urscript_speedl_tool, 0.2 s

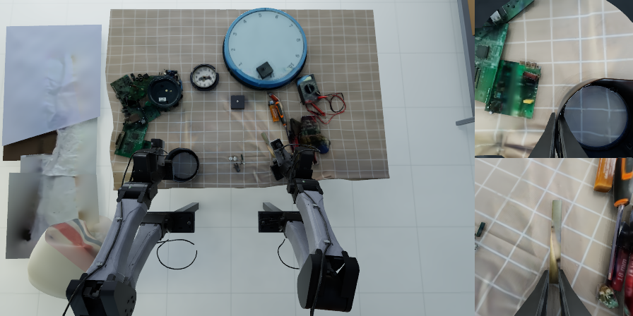R 154 810 86, -25 85 46, 88 1 47, 16. L -279 787 68, -3 91 42, 100 4 -1, 6. Camera 823, 0 99 11, 100 0 0

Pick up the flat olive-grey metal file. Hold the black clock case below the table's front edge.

speedl(in_tool([0.062, 0.003, -0.032, 0.01, 0.18, -0.02]), a=5) # right
rq_move(255) # right
speedl(in_tool([0.004, 0.029, -0.084, 0.00, -0.01, -0.01]), a=5) # left
rq_move(255) # left
